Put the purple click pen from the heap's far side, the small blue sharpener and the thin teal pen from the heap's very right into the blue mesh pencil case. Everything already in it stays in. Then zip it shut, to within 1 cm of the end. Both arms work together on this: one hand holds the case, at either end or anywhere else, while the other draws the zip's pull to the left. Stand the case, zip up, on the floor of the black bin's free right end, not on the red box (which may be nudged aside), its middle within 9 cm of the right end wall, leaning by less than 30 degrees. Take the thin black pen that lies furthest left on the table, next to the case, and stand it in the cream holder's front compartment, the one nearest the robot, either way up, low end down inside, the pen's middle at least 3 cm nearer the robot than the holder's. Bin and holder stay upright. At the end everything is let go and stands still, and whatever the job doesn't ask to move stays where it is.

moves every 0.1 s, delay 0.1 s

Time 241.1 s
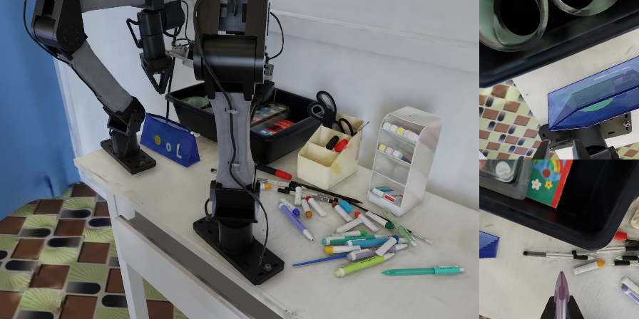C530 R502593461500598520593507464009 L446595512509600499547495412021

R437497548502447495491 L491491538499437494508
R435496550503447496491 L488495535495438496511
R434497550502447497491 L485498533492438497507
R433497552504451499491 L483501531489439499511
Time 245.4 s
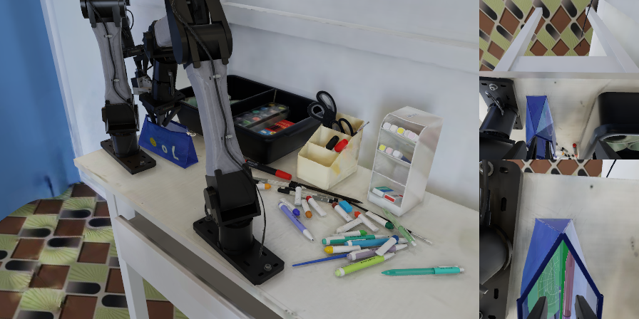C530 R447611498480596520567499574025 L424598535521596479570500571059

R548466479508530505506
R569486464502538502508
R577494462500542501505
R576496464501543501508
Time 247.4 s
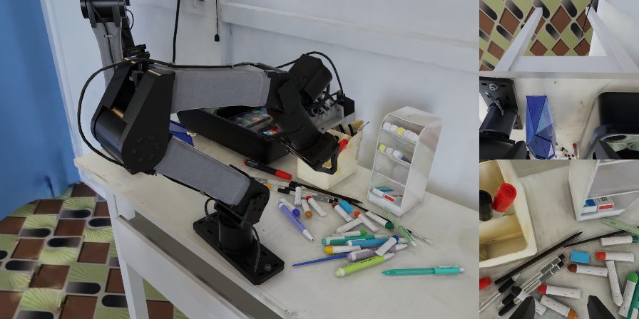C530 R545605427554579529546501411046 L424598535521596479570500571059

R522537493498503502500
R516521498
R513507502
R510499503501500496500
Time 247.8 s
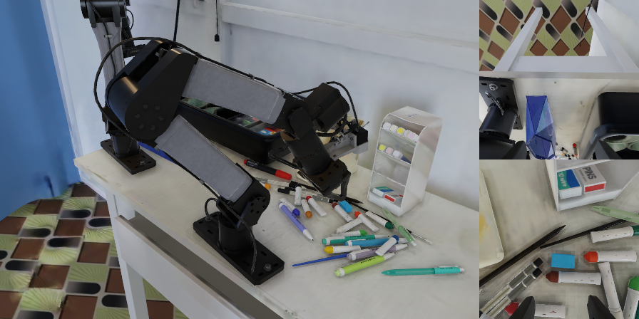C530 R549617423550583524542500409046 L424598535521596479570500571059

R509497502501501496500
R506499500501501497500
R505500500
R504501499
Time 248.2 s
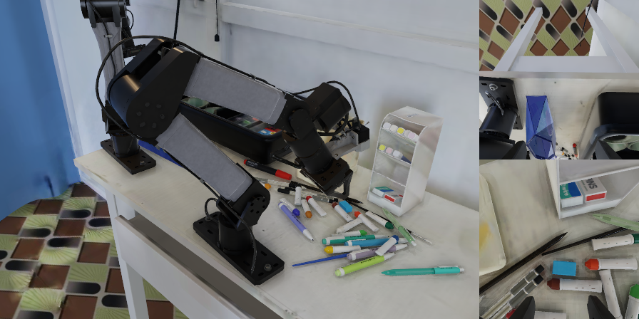C530 R550616424552582525543500410046 L424598535521596479570500571059

R503500499
R502500499
hold
R500502499
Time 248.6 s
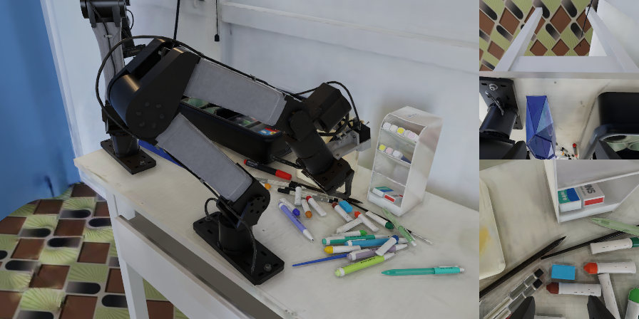C530 R551616424554580526542501409046 L424598535521596479570500571059

R500502499
hold
hold
hold
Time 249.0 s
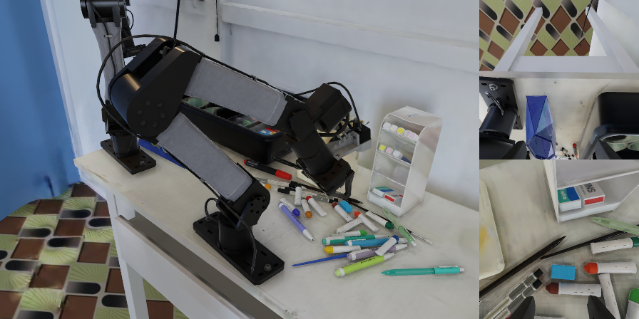C530 R551616424553581525542501409046 L424598535521596479570500571059

hold
R513498506504500493496
R526495513508499486500
R522508510506500489490
R515517506503500493493
R509512504502500496500
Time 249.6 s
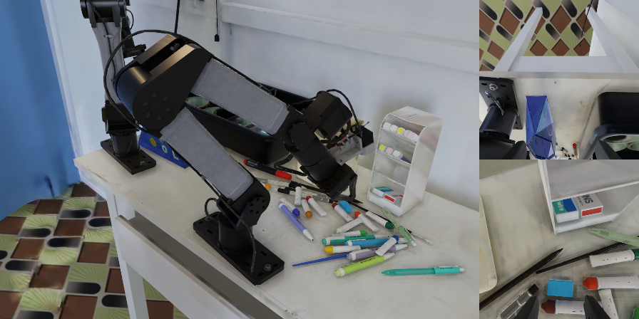C530 R555620425558577527542500409039 L424598535521596479570500571059

R508502504502500496500
R510490505504500494500
R508491505503499496500
R505494503502499497500
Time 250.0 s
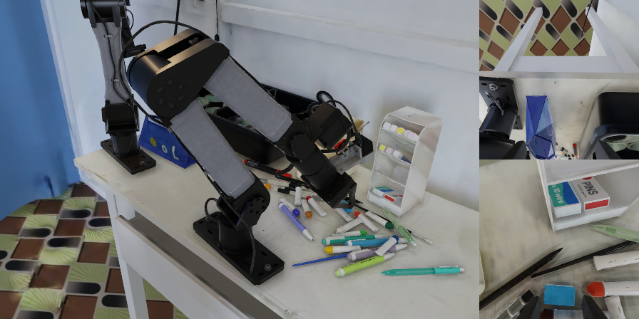C530 R556624425559576527541500409037 L424598535521596479570500571059

R503495503
R502496503
R501497502
R501498501
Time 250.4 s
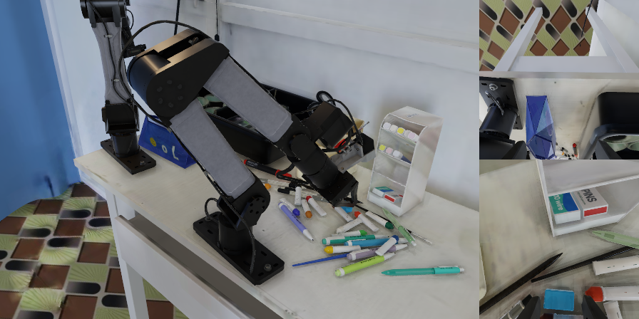C530 R557623426560575528542500409037 L424598535521596479570500571059

R500498501
R500498501
hold
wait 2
R501503500499500502500
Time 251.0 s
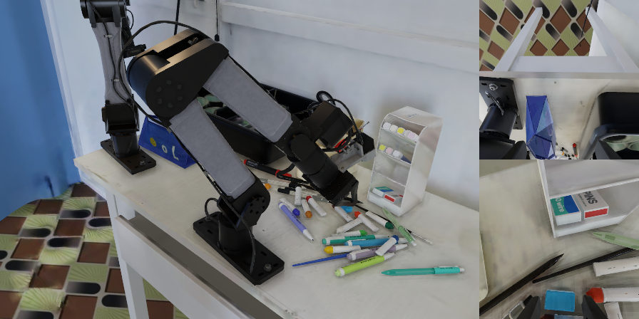C530 R557622426560574529542501409037 L424598535521596479570500571059

R501508501498501505500
R501512501497500507500
R503512501496500507500
R506507503497501506500
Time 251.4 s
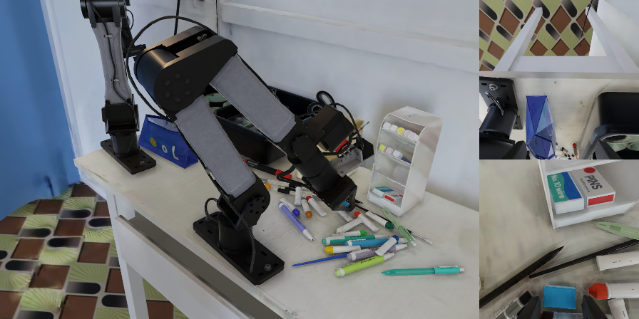C530 R556626425556578527542500409037 L424598535521596479570500571059

R507507503497501506500
R505506502497501504500
R503504500498501503500
R501502499
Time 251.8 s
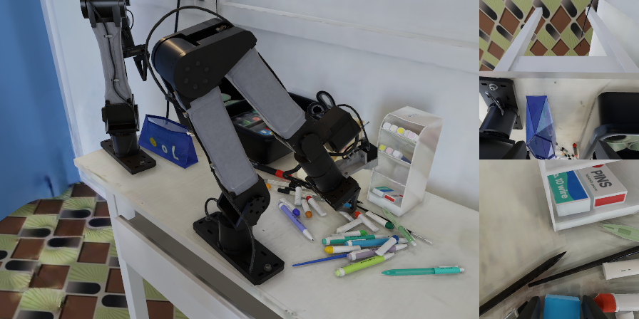C530 R557628426553581526543501410037 L424598535521596479570500571059

R501502499498501502500
R501502499
R501502499
R501502498
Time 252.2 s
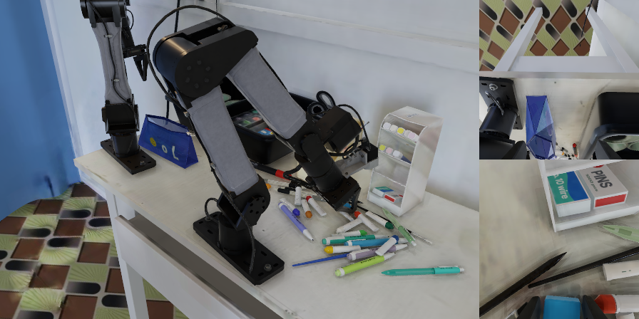C530 R558628427553581526543501410037 L424598535521596479570500571059

R500501498
R499501498
R499501498
R500501498
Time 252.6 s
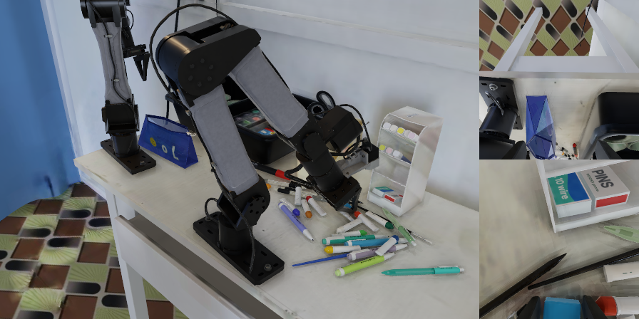C530 R558628427552582525543501410037 L424598535521596479570500571059

R500501498
hold
hold
hold
R500500499500501500479
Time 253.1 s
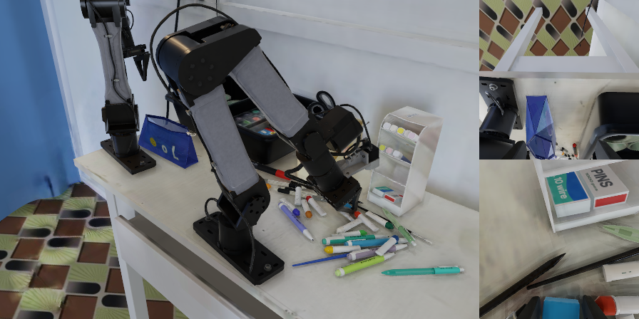C530 R558628426552582525542500409037 L424598535521596479570500571059

R500500499500501500479
R499501499500500501487
R499501499500500501488
R499501499500500501488
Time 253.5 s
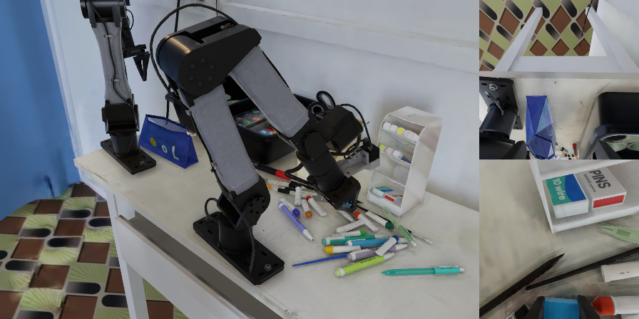C530 R558628426552582524542500409028 L424598535521596479570500571059

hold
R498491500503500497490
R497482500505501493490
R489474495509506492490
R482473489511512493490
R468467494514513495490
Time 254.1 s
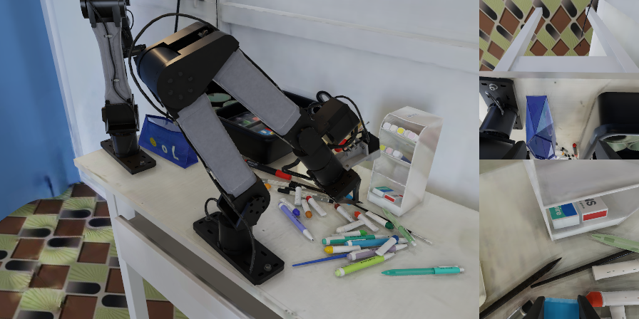C530 R558621426559576526539502408028 L424598535521596479570500571059

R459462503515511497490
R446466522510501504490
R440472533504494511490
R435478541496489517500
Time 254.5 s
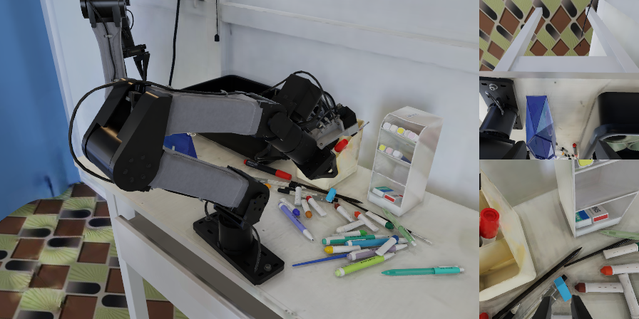C530 R544607431564568537539513409018 L424598535521596479570500571059

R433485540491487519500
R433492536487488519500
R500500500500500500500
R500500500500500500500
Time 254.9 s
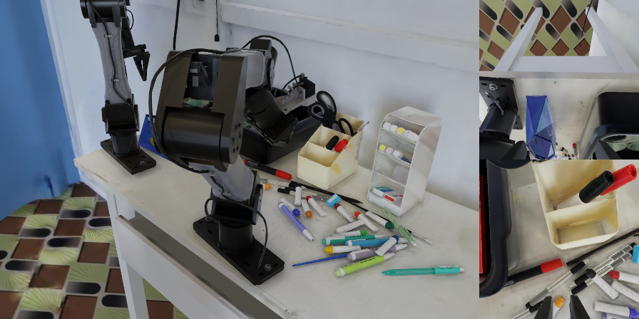C530 R524601447542581541556512418016 L424598535521596479570500571059

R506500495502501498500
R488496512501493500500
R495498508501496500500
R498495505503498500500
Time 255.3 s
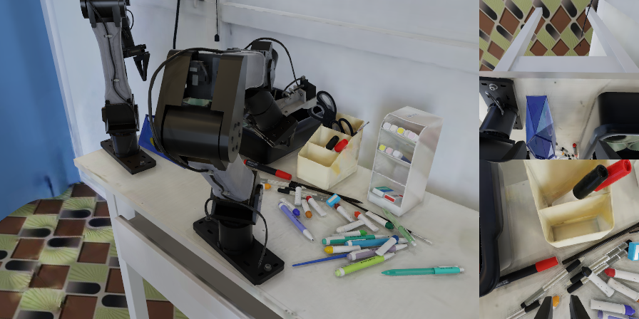C530 R525602445543581539554511417016 L424598535521596479570500571059

R498495505503498500500
R498494505503498500500
R499498500506510507500
R500502495510522515500
R507507487512536522507
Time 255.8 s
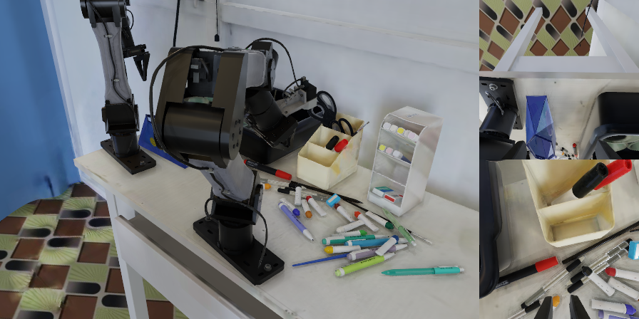C530 R525602445543582539551513415016 L424598535521596479570500571059

R513511480512545527507
R519511479513551529510
R520510481514553530507
R528509489521552527509
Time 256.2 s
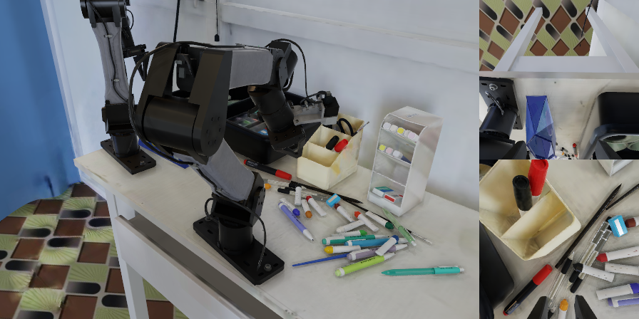C530 R531603440541586531506532405026 L424598535521596479570500571059

R537506496527551523506
R537513495533546515507
R537518494538542507500
R520533487531533504500
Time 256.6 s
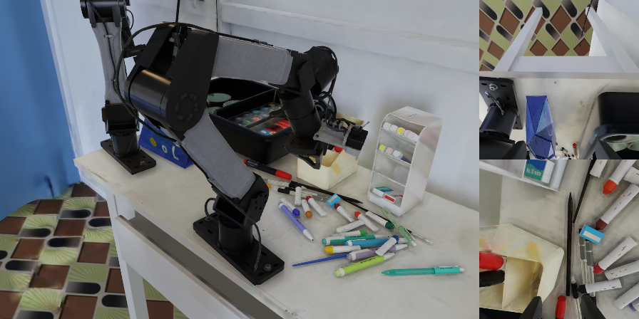C530 R542606435540587528451546426036 L424598535521596479570500571059

R507540484524526503500
R502525494517515501500
R503511502512507500500
R505501506509503499500
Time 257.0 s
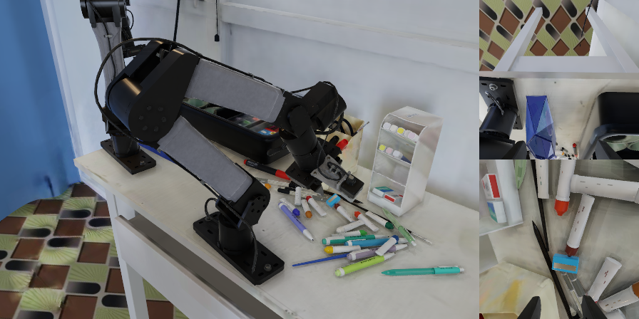C530 R544617429545583532432555452037 L424598535521596479570500571059

R503501505506501499500
R500504503504501500500
R499505502503501501500
R498506500
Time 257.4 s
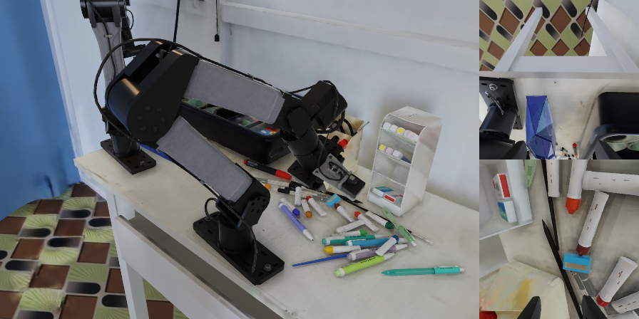C530 R545617430547581535433559455037 L424598535521596479570500571059

R498505500
R499503500
hold
hold
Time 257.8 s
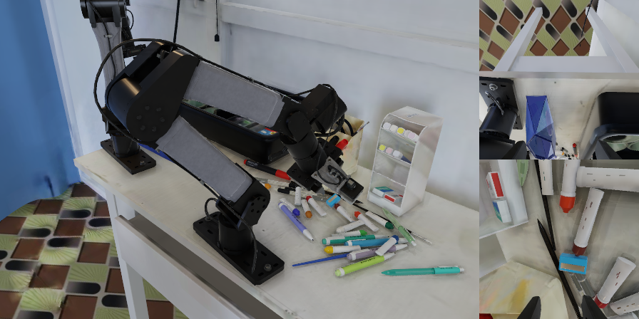C530 R545618430547581536432559457037 L424598535521596479570500571059

hold
hold
R503507497497500503500
R506512495494501507500
R508516495493501509500
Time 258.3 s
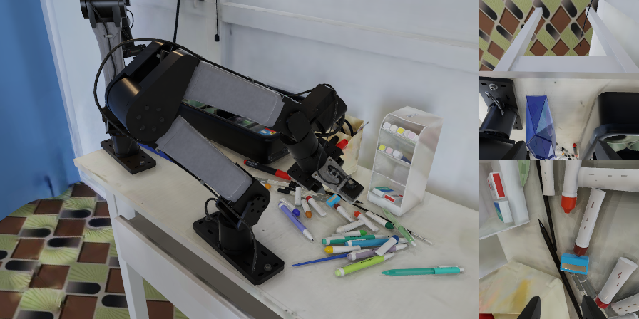C530 R545618430546581536431558457037 L424598535521596479570500571059

R509515498492500510500
R513505503495499506500
R514500506496498504500
R512501506496497504500
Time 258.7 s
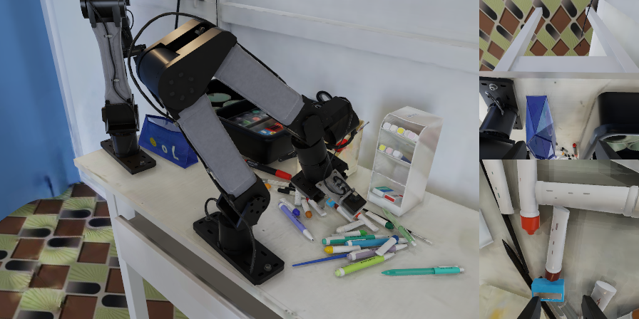C530 R546626428535590528422544455037 L424598535521596479570500571059

R511502506496497504500
R508501504497497503500
R504500502497497502500
R501500500497497502500
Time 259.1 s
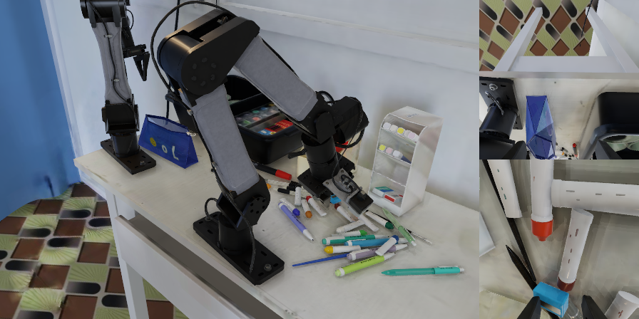C530 R548627430531591527421541455037 L424598535521596479570500571059

R500500499497497501500
R500500499497497501500
R493497487492503502500
R487494475487508502500
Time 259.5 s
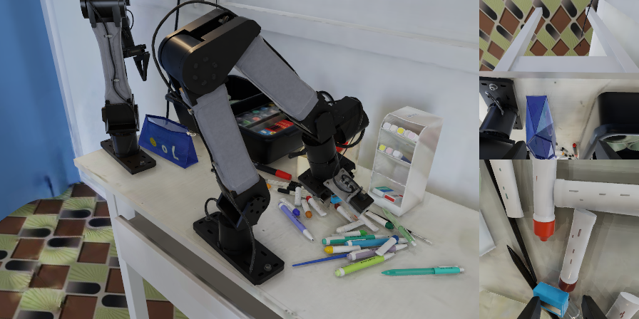C530 R549627430531591527421541454037 L424598535521596479570500571059

R498487490482506504510
R511481511479503505510
R515483516484501504505
R508491505489503501500
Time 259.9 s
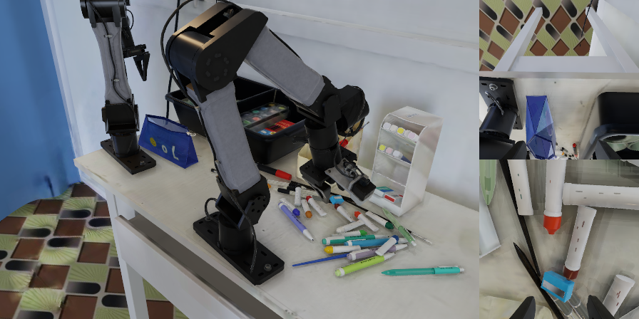C530 R550623432528595515420532449046 L424598535521596479570500571059

R495499488492505501500
R492500487494504502500
R494499491495503501500
R495499493496502500500
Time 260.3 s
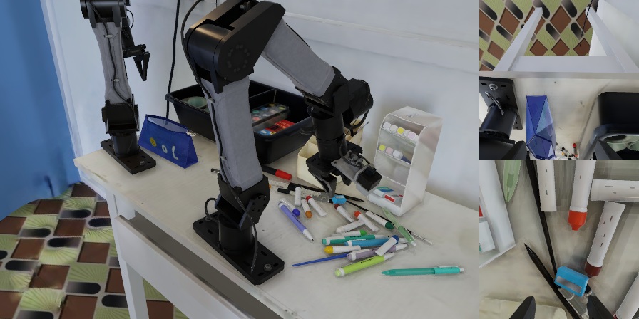C530 R552622433527596510419528449046 L424598535521596479570500571059

R497498495497502500500
R498498497
R500497498
R501497500
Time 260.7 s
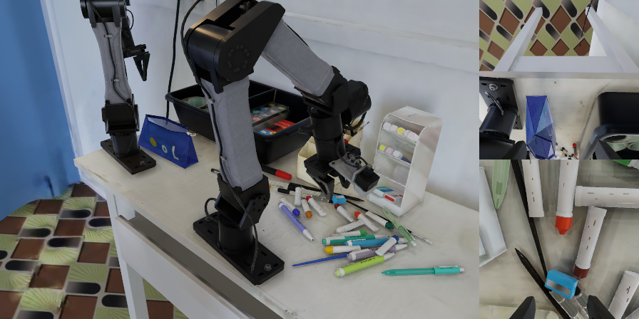C530 R551622431526596506417526450046 L424598535521596479570500571059

R501498501
R501499502
R501499502
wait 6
R504502501500507505505
R506505500499515510505
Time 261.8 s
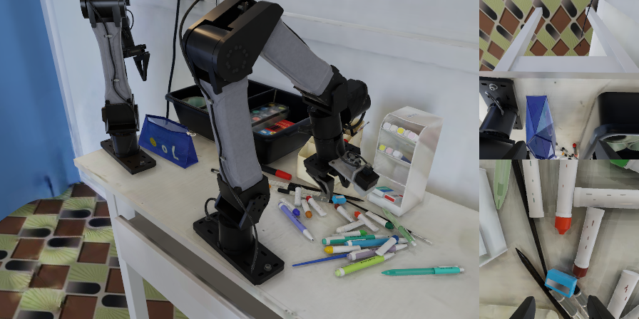C530 R551621431527596506417526451047 L424598535521596479570500571059

R505507500499514510500
R498510496498510510500
R492510493498506508500
R493508493499504506500
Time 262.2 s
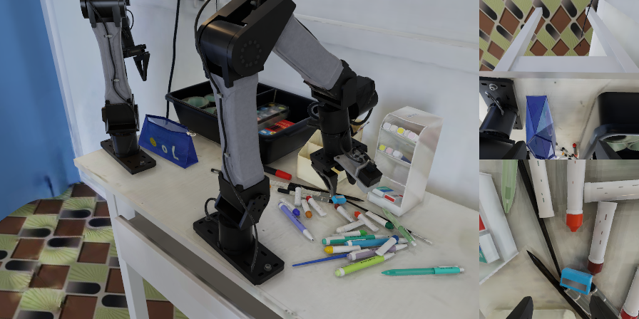C530 R553621433523597503412523458050 L424598535521596479570500571059

R495512494498503507500
R495515495497503508500
R495517496497502508500
R496515498497501507500
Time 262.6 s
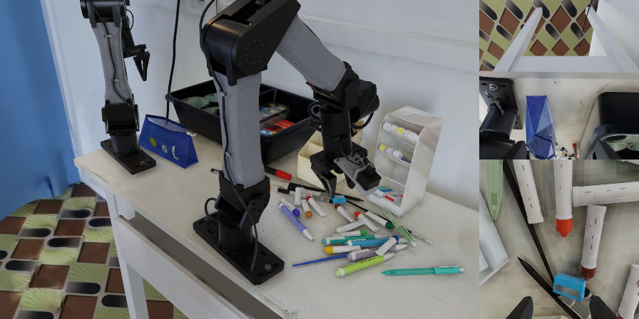C530 R553623432520598501410518460050 L424598535521596479570500571059

R496514498498501507500
R497514499498501507500
R497511498498501506500
R497508498499501505500
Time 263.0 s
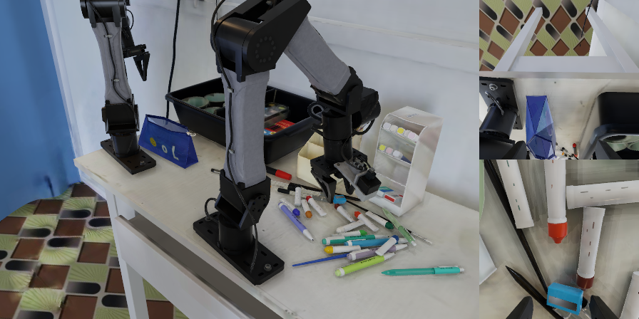C530 R553626432516599498410513460050 L424598535521596479570500571059

R497506498500501504500
R496505498500501504500
R496505498500501504500
R496505498500501504500
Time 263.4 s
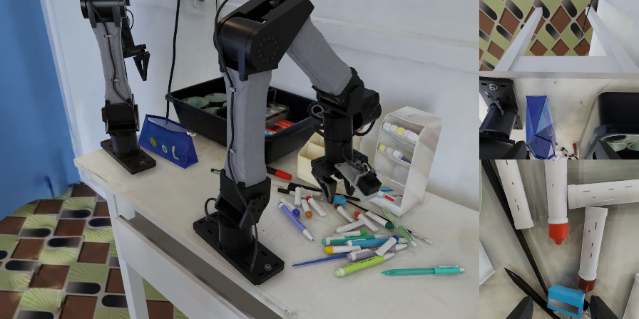C530 R553626433515599498409513460050 L424598535521596479570500571059

R496505498500501503500
R497503498
R498502499
R498502498
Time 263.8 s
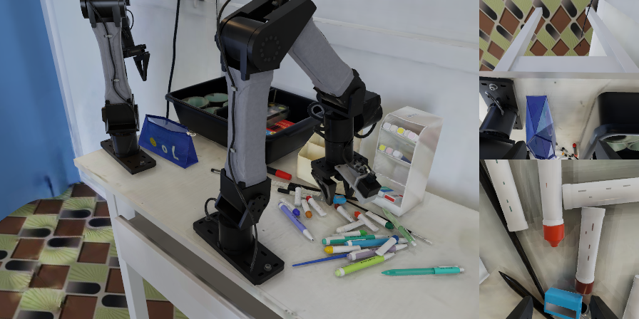C530 R552627432513599498409511460050 L424598535521596479570500571059

R498501499
R498501499
R498501499
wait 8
R499501498499500500491
R499501497499500500491
R499501497499500500483
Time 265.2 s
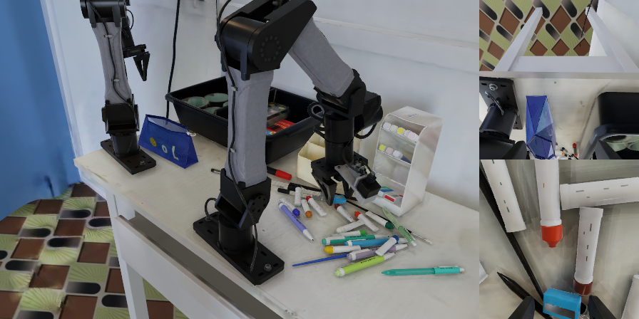C530 R552627432512599498409510461045 L424598535521596479570500571059

R499501497499500500487
R500501498500499500493
R500500498
R500500498
